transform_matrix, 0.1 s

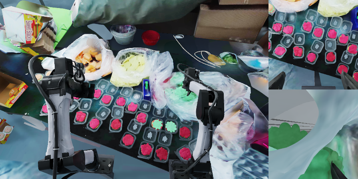R 536 -331 71, 47 -43 -77, -49 -85 18, 59. L 268 301 362, 47 -1 -88, -1 -100 0, 92. Camera -109 37 975, 55 4 -83, 7 -100 0
right matrix: 0.735 -0.494 0.466 0.536 -0.296 -0.850 -0.435 -0.331 0.611 0.182 -0.771 0.071; gripper: 0.059
left matrix: 0.883 -0.011 0.469 0.268 -0.008 -1.000 -0.009 0.301 0.469 0.004 -0.883 0.362; gripper: 0.092

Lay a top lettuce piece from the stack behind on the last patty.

right matrix: 0.734 -0.495 0.465 0.536 -0.295 -0.849 -0.437 -0.331 0.611 0.184 -0.770 0.071; gripper: 0.054
